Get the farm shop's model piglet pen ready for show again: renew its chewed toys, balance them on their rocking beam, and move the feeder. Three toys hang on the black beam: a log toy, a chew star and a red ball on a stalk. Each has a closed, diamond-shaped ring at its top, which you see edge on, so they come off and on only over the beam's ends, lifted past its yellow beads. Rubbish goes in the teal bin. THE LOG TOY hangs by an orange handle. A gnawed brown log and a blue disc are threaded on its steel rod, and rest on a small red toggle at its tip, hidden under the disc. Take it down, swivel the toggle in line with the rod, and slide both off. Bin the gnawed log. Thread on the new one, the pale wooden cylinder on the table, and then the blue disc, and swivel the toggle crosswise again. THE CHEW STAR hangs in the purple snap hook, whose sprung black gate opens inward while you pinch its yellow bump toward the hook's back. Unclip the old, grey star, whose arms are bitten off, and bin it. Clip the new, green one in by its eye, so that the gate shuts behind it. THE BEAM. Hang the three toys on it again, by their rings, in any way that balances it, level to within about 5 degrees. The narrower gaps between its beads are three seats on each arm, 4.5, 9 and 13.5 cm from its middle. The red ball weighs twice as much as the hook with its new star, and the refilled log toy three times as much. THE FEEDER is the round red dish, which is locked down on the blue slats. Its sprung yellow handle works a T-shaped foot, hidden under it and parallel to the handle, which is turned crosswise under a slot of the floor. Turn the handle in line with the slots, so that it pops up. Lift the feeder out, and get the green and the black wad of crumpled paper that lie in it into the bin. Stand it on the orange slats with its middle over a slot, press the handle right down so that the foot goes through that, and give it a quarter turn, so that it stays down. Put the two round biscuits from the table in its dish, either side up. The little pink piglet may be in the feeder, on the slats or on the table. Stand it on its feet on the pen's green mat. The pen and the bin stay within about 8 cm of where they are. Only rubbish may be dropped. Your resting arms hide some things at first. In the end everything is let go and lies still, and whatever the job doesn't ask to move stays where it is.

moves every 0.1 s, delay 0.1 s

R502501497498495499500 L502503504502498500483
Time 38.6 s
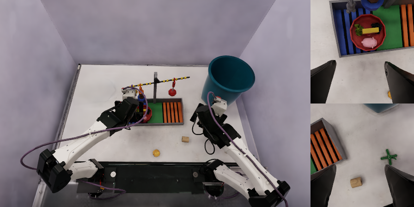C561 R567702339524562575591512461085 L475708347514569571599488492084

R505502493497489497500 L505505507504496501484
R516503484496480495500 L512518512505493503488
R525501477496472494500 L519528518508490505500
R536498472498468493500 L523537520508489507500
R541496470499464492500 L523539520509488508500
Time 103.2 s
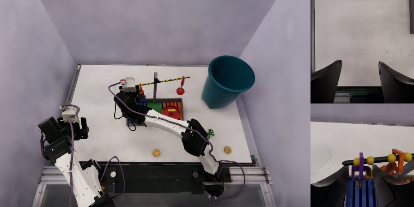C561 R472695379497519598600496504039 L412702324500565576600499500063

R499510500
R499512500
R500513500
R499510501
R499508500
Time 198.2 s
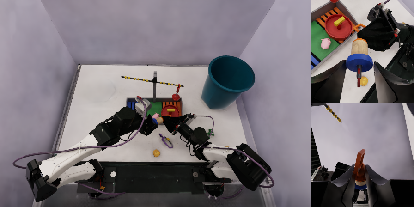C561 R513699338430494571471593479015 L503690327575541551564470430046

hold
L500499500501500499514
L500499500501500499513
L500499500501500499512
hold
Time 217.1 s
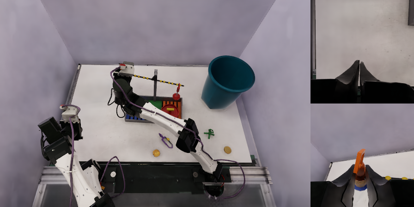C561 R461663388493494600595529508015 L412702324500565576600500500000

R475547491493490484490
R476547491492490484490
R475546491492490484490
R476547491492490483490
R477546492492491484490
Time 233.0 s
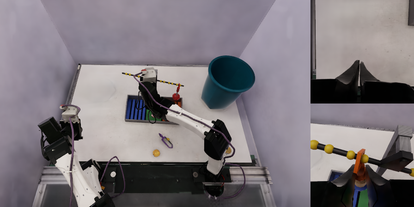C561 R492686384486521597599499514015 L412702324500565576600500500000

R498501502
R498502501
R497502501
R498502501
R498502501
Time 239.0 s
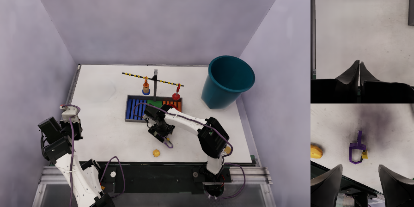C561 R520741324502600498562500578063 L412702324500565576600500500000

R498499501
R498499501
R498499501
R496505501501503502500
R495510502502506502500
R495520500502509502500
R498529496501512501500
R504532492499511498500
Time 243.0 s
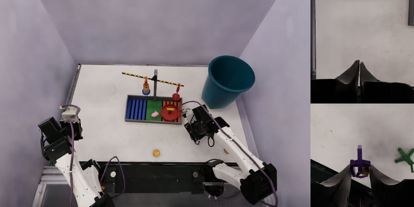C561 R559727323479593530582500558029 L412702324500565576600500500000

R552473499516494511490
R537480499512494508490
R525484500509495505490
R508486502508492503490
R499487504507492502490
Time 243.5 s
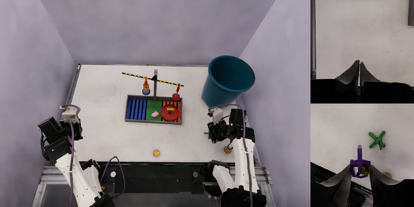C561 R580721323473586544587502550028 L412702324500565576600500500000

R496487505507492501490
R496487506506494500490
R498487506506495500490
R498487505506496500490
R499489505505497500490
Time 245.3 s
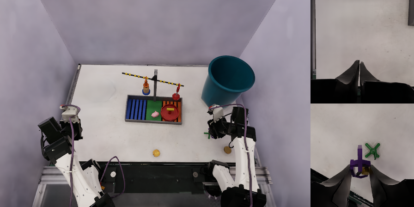C561 R578718329467581549582498557028 L412702324500565576600500500000

R499531528500503499490
R501529519500503499490
R502525510500503499490
R501524503498503499490
R501520500498503499490
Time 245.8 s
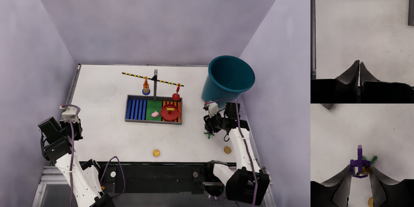C561 R577726337467582547582500558028 L412702324500565576600500500000

R501515499498503499490
R501513499498502499490
R501512499498502499490
R501512498498502499490
R501512498497502499490
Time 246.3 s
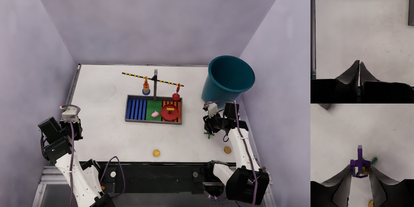C561 R577728338467581548582500557028 L412702324500565576600500500000

R501511498497502499490
R501507499
R501503500
hold
hold
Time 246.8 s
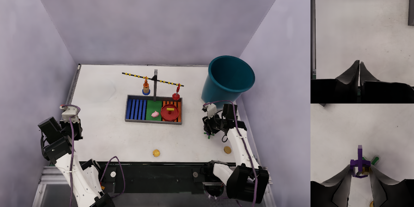C561 R577731337468583546583500556028 L412702324500565576600500500000

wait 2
R502499501
R505499504
R507498506
R509497509
R509491513
R508486516503498500490
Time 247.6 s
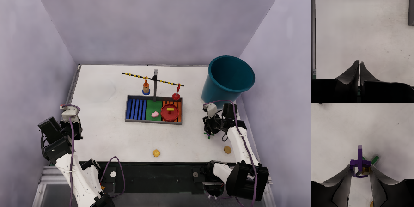C561 R579733337469584544584502554028 L412702324500565576600500500000

R505481517503498500490
R502480515503498500490
R500476510501498501490
R498472505
R498467503
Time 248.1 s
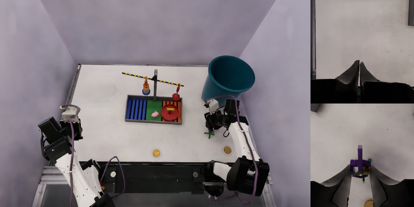C561 R580729342470584546584500554028 L412702324500565576600500500000

R497464501
R494462501
R493461501
R493466502498499501490
R494472502499499501490
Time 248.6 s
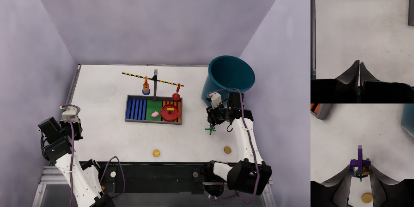C561 R579716345469582548583499555028 L412702324500565576600500500000

R496483499
R498490497
R500493497
R500493499
R500492500
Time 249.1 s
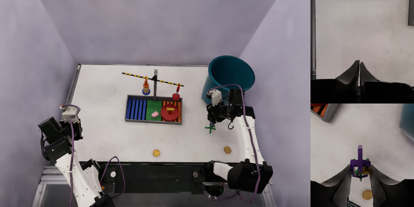C561 R578712345469583547583500556028 L412702324500565576600500500000

R500492501
R500493501
R500496500
hold
hold
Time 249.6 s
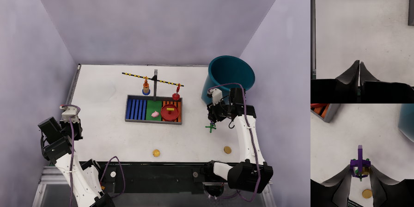C561 R578710346469582547583500556028 L412702324500565576600500500000

hold
hold
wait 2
R497498504502503498490
R493496507503505496490
R476490511508506492490
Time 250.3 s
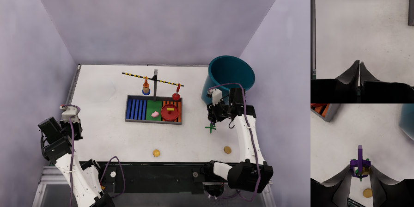C561 R578710345469583546583500555028 L412702324500565576600500500000

R462484516513507489490
R447477519519508488490
R441474521522510489490
R440473523524512492490
R440471526526513494490
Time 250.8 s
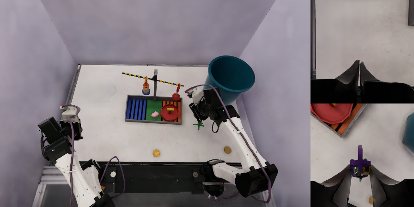C561 R556706347477581554580484558028 L412702324500565576600500500000

R439469530528514498490
R437467531529514501490
R435466530530514505490
R434463529530514509490
R432461528530514513490
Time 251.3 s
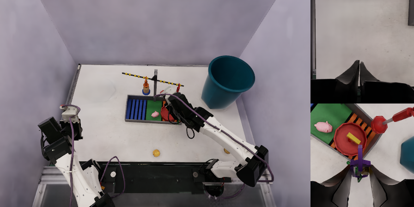C561 R528700352482566573579466550028 L412702324500565576600500500000

R431460527530513516490
R431459526529513520490
R431458524528512522490
R431457523525511526490
R431456521524511528490
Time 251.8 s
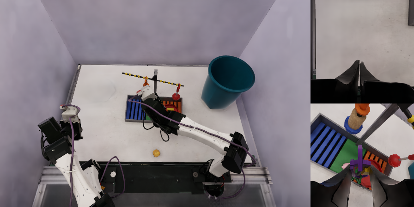C561 R498693359479541589586465537028 L412702324500565576600500500000

R431457519521510531490
R431459518520510532490
R432462516516508533490
R433464515514508534490
R441468514511506531490
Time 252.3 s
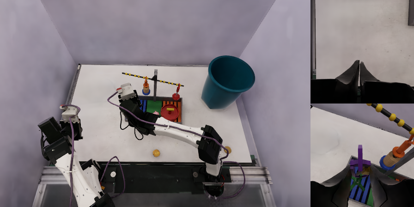C561 R468685365475516596595485527028 L412702324500565576600500500000

R448471513508505528490
R465478520505504521490
R478482528503503516490
R491487538502503510490
R498491545501502505490
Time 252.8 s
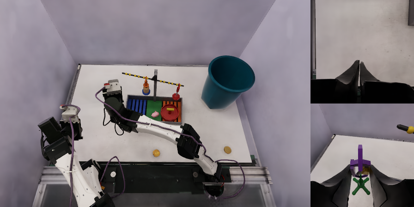C561 R448678371474502597596509525028 L412702324500565576600500500000

R504496547501502502490
R506499543500502501490
R507502528
R507501516500500500490
R510502506
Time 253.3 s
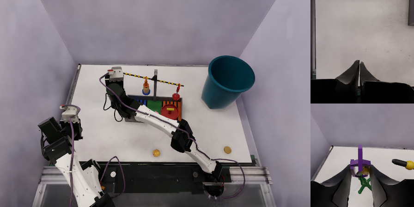C561 R450676387478500598597513521028 L412702324500565576600500500000

R513502503
R515500502
R518485502502501504490
R517466501505501507490
R515457500506501509490
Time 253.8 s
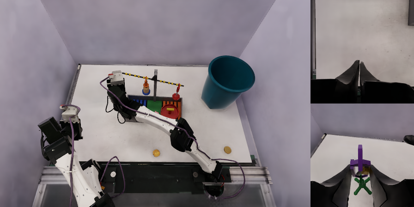C561 R450688388477507597597506523028 L412702324500565576600500500000

R513458499506501509490
R511465499505501507490
R511471500504501506490
R511473500503501505490
R510474500503501505490
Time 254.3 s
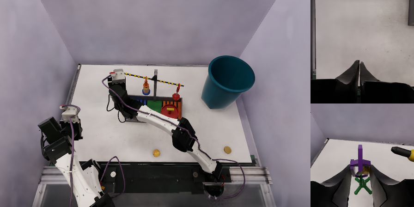C561 R451684388476504597597509523028 L412702324500565576600500500000

R508478500503501504490
R505487500502501503490
hold
R498511500
R498514501498501497490
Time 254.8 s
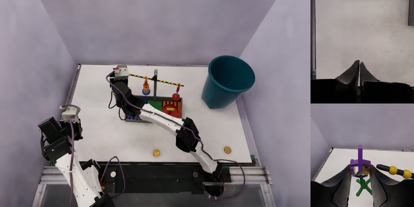C561 R454674388477498597596515523028 L412702324500565576600500500000

R498512501498500497490
R498510501
R498510501
R498510501
R498509501
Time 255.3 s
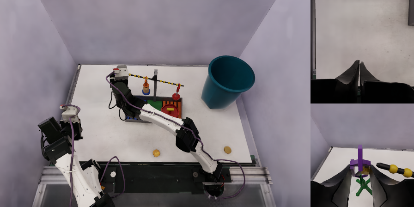C561 R454675388477499597596514523028 L412702324500565576600500500000

R498508501
R498507501
R498505501
R498504501
R498502501
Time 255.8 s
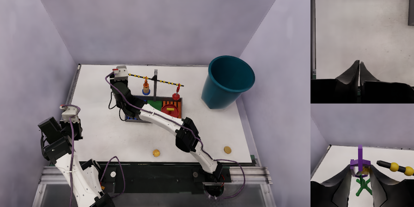C561 R454677388477500597597513523028 L412702324500565576600500500000

hold
R500495499
R500493499
R501493499
R501493499
R501493499
R500494499
R502493499
R503493499
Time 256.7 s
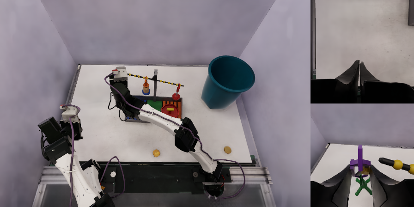C561 R454678388477501597597512523028 L412702324500565576600500500000

R505494499
R506494498
R508494498
R509495498
R511493498
R512487497502500502490
R512483498502500503490
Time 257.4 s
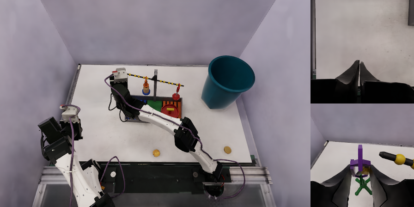C561 R454681388477503597597510522028 L412702324500565576600500500000

R512481498502500504490
R510482499502500503490
R510485499502500503490
R508488499
R508489499
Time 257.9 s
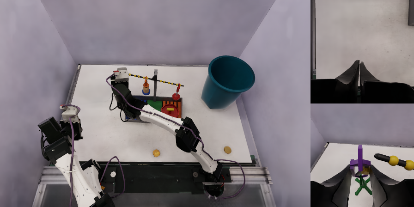C561 R455680387477501597597511522028 L412702324500565576600500500000

R507487499
R504488499
R501493499
R499501499
R498508500
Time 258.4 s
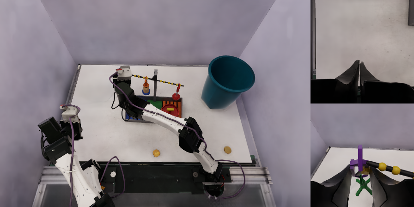C561 R458675387478498598596515522028 L412702324500565576600500500000

R498510500
R498507500
R498505500
R498505500
R498504500
R498504500
R498504500
R498504500
R500505500
R501505500
R503506500
R504506500
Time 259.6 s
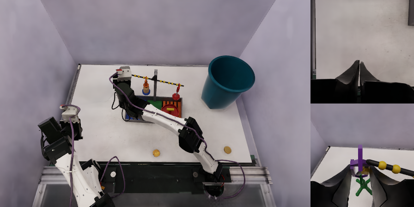C561 R458676387478499598597514522028 L412702324500565576600500500000

R506504500
R507498500
R509493500
R510488500502501504490
R512484500503501504490
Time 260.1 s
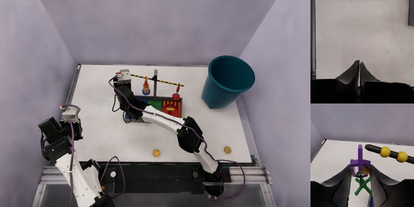C561 R458683387477503597597510523028 L412702324500565576600500500000

R512480500503501505490
R511479500503501505490
R509478500503501505490
R507479500503501505490
R506481500503501505490
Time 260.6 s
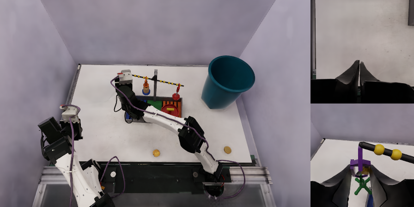C561 R459684387477503597597510523028 L412702324500565576600500500000

R506481500503501505490
R506481500503501504490
R506482500503501504490
R505483501503501504490
R505483501503501504490
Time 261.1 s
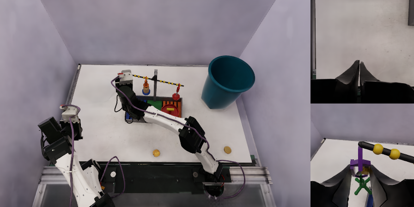C561 R460683386476503597597510523028 L412702324500565576600500500000

R504484502503502504490
R504484502503502504490
R504485502503502504490
R504485502502501504490
R504485502502501504490
R504486502502501503490
R503487502502501503490
